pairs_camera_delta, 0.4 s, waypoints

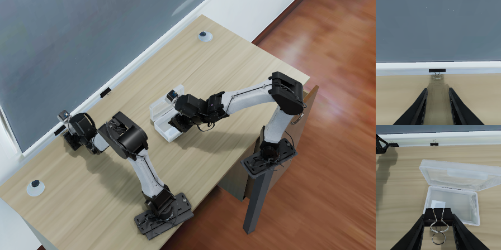R -43 -23 1748, -55 6 84, 64 -61 46, 49. L -454 28 1799, -63 -13 76, 64 -63 43, 41. Camera 1553, 0 -56 -83

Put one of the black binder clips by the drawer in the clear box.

R: position x=-6 y=-6 z=+4 rotation rx=+1.7 ry=-1.0 rz=+2.7 grip=-43 | L: position x=+0 y=+0 z=+0 rotation rx=+0.0 ry=+0.1 rz=+0.0 grip=-1
